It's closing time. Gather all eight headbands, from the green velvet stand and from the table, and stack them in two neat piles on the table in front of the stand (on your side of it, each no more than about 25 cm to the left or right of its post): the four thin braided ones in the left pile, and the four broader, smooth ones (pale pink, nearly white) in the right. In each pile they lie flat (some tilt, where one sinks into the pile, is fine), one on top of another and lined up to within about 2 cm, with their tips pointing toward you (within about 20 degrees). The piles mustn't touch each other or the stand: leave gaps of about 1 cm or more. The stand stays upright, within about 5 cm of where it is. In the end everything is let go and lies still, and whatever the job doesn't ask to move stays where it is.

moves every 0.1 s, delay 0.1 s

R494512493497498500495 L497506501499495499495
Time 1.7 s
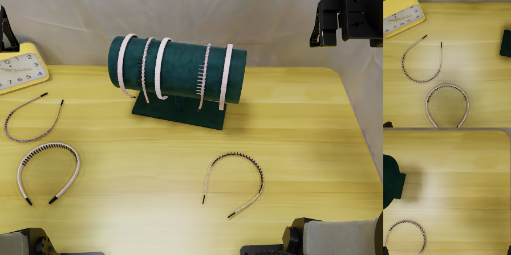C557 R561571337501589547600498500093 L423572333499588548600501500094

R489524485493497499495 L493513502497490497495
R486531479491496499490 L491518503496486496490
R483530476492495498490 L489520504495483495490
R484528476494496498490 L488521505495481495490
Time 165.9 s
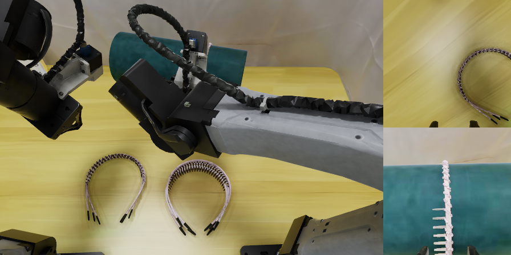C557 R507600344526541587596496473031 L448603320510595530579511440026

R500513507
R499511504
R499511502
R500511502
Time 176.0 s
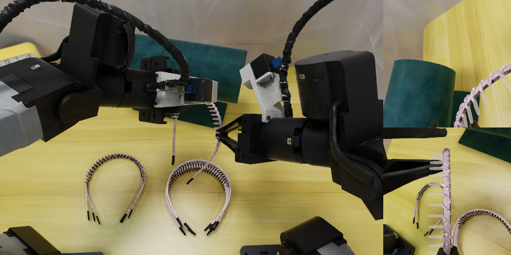C557 R513595309437563544577554534005 L505592329578551535495561421026

L500504502
L499503500
L499502500
hold
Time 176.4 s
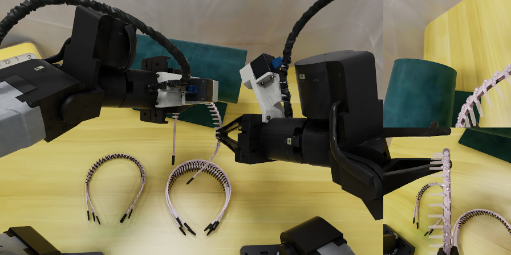C557 R513595309437563544577554534005 L505593330578551535495562421026

hold
hold
L500500500500500501495
L500501500500500501495
L500500500500500500490
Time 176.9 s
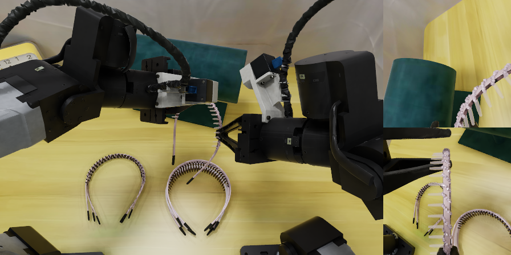C557 R513595310437563545577554534005 L505593330578551535495562421024

L500501500499501500490
L500500500499501500491
L501500499500501500493
L501499499500501500495
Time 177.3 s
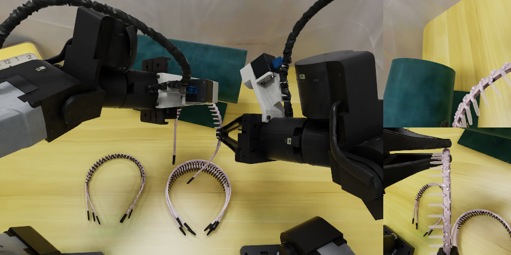C557 R513595310437563545578553534005 L505594329578552535495561421009

L500498500501500500495
L500498501
L500498500
L500498501
L500498501501500500505
L500498501
L500498501
L500498501
R500500499500500500522 L500498500
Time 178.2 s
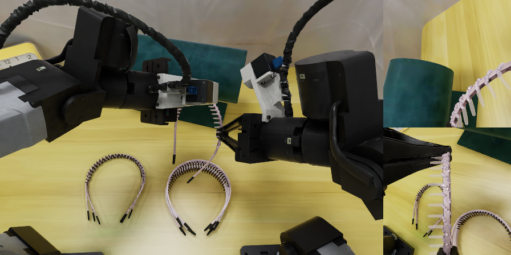C557 R513595310437563545578553534005 L505594329578552534495560421004

R500500499500500500522 L500498500
R508492494500500500514 L500498500
R517485489 L500498500
R523476485 L489505499495495504500
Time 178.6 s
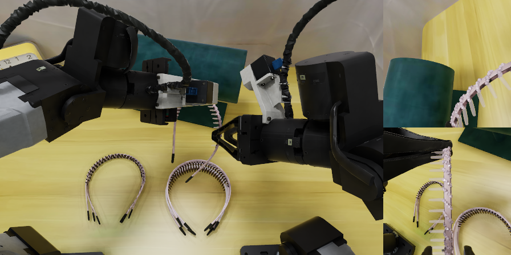C557 R514595309437564544578554533026 L505594329578552535494561421004

R523469481503499499500 L478512497490490508500
R513478483502496499500 L468518496485486512500
R505489485501495499500 L461522495482483514500
R499497489500494499500 L458524494481482515500
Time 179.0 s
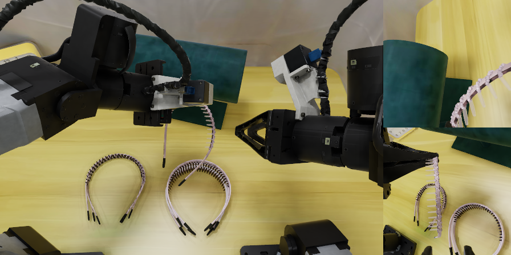C557 R521588306439563548579554530026 L500597329571560536496555417004

R499497493501496499500 L457527492480481515500
R500495497 L457528490479481516500
R500494499 L457527490479481516500
R500494500 L457527490479481516500
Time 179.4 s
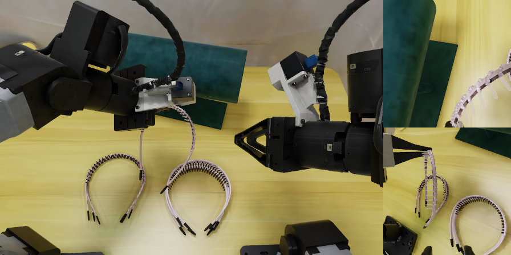C557 R521589304437564544578554533026 L488603329555575537504542409004

R500495501 L457530489478481516500
R501497501 L456532488478481517500
L457531487478481516500
L457529487479481516500
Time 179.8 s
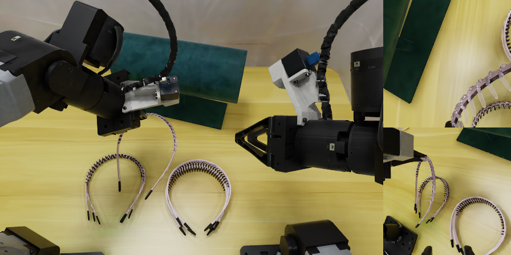C557 R521587304437564545578553534026 L477610328537588531515527405004

L457527487479481516500
L460525486480482516500
L464522487481484514500
L469518486484486512500
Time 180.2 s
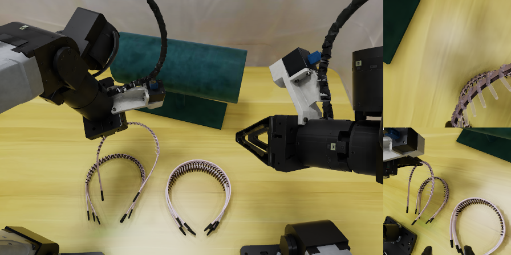C557 R521587304437564545578553534026 L467616327521595522527516405004

L477512487488490509500
L481510487489492507500
L483509489490493507500
L483510489489492506500
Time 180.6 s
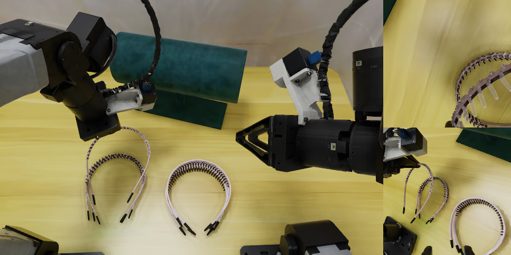C557 R521587304437564545578553534026 L460620326510599514535510407004

L484510489490493506500
L485508489490493506500
L486508489491494506500
L486508489491494505500
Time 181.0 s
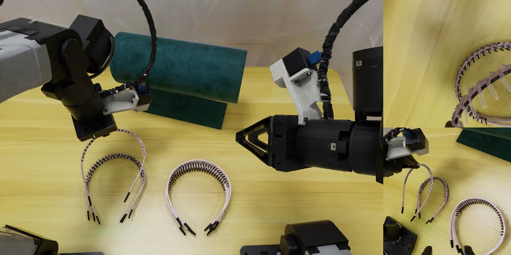C557 R521587304437563545578553534026 L457622326505599510539507408004

L487507488491494505500
L490506488492495504500
L492504489493496503500
L494503489494497502500
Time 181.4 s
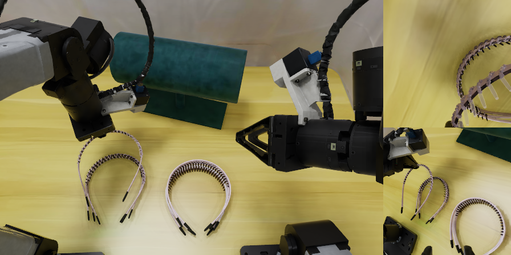C557 R521587304437563545578553534026 L455623326502600507542506409004

L494503489494497502500
L495503489494498502500
L495503491495498502500
L497502493496499501500
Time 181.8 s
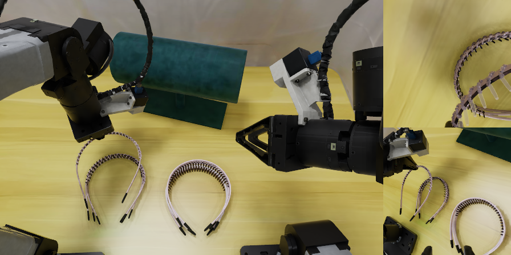C557 R521587304437563545578553534026 L454623325501600505543504410004

L498501496
L499501498
hold
hold
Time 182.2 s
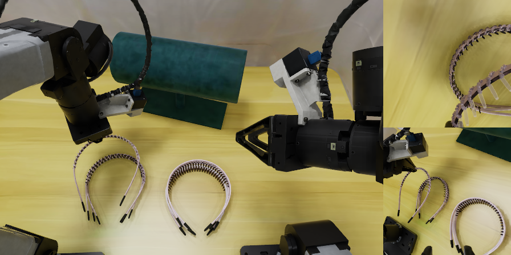C557 R521587304437564545578553534026 L453624323500600502544502410004

hold
L499513501500498500500
L497524501
L497525500500497500500
L498526500
L499523504502497499500
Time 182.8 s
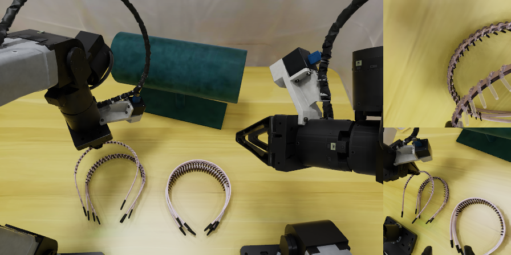C557 R521587304437564545578553534026 L452629322499600500546500411004

L499522504502497499500
L499521503
L501518503
L501515503
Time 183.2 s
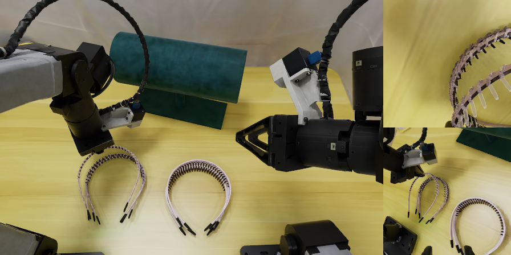C557 R521587304437564545578553534026 L451634323499600499548500412004

L501512502
L501511502
L501512501
L501513500
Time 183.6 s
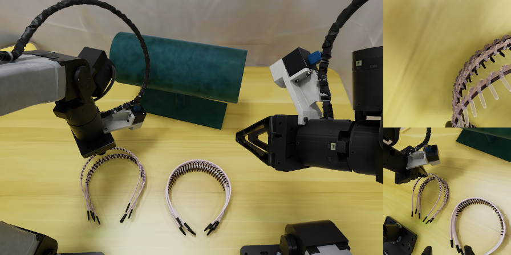C557 R521587304437564545578553534026 L451638323499600501548501413004

L501513499
L501510499
L501507500
L501505500
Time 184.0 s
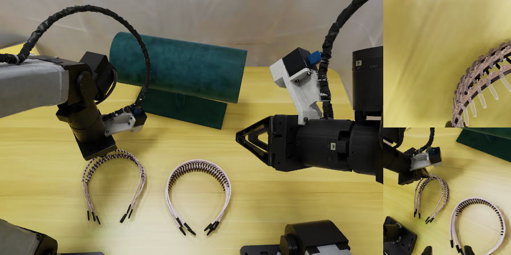C557 R521587304437564545578553534026 L451640323499600501549501413004

L501504499
L501504498
L500504498
L500503498
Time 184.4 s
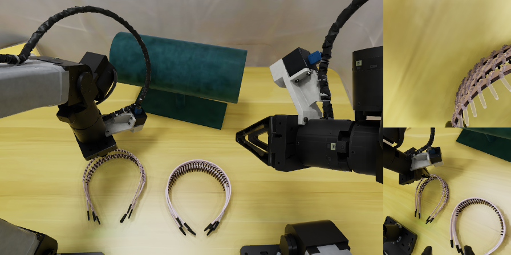C557 R521587304437564545578553534026 L452641324500600501549501413004

L501502499
hold
hold
L501500499500500500522
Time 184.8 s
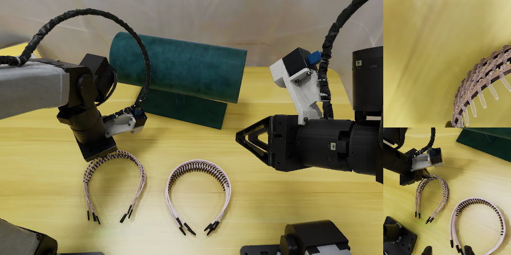C557 R521587304437564545578553534026 L451641324500600501549501413004

L501500499500500500522
L501483499500500500515
L500467499
L500449499
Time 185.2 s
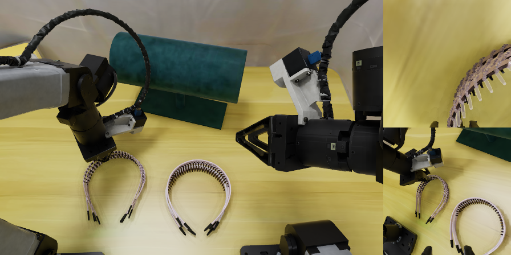C557 R521587304437564545578553534026 L451641323499600500549501413025

L501436501
L500432496
L498433490
L497454487496500501500
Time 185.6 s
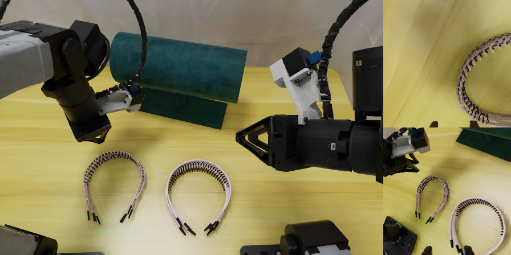C557 R521587304437564545578553534026 L452623326501600505549504413026

L496474486496500501500
L496490485495500501500
L498493490497501501500
L499493494
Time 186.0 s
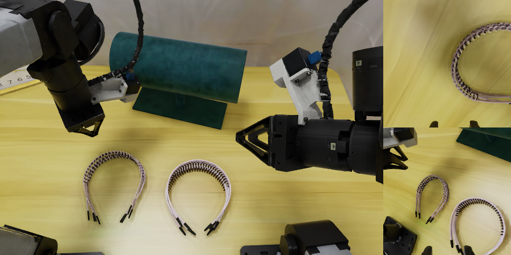C557 R521587304437564545578553534026 L452616324500600501549501413026

L500493497
L500493499
L500494501
L500495501
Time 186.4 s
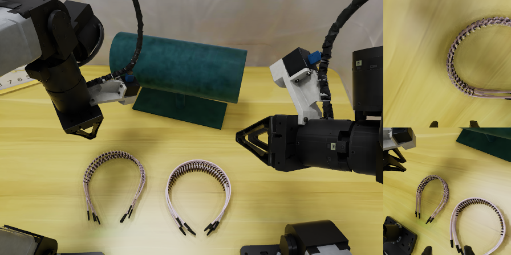C557 R521587304437564545578553534026 L451615323499600500549500413026

L500498501
hold
hold
hold
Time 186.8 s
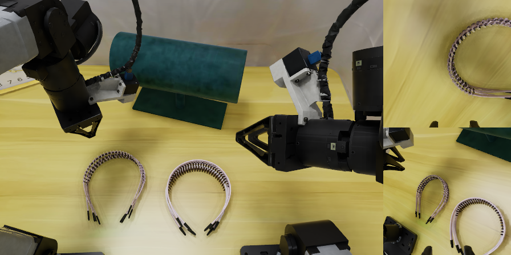C557 R521587304437564545578553534026 L451614323499600501549501413026

hold
hold
hold
hold
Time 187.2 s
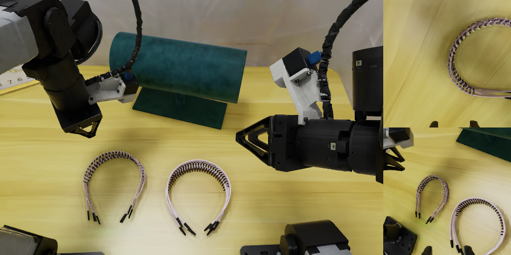C557 R521587304437564545578553534026 L451614323499600501549501413026

hold
hold
hold
hold
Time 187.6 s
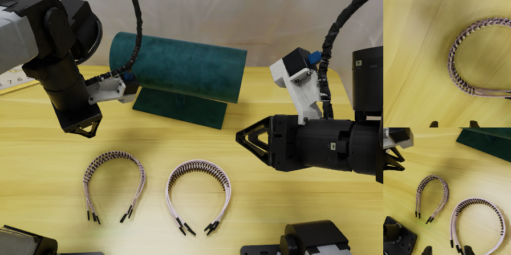C557 R521587304437564545578553534026 L451614323499600501549501413026

hold
hold
hold
hold
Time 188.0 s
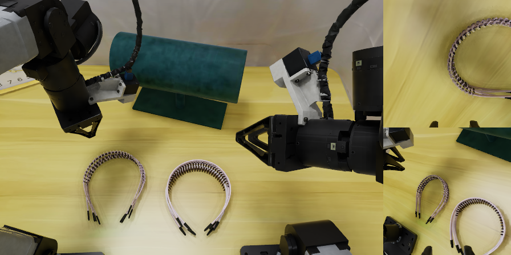C557 R521587304437564545578553534026 L451614323499600501549501413026

done
